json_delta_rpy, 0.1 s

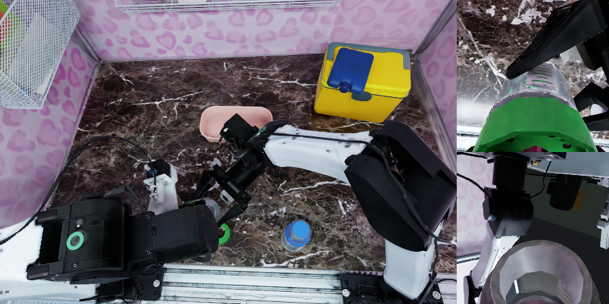R 138 90 150, -70 69 -18, -68 -72 -15, 66. L 106 106 206, 40 -17 -90, 20 -94 27, 68. Camera -4 -8 699, 46 9 -88, 4 -100 -8

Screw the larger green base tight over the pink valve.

{"right": {"position": {"x": -0.4, "y": 0.4, "z": 0.3}, "rotation": {"roll": 0.0, "pitch": 0.0, "yaw": -0.2}, "grip": 0.26}, "left": {"position": {"x": 0.6, "y": -0.1, "z": -1.6}, "grip": 0.29}}
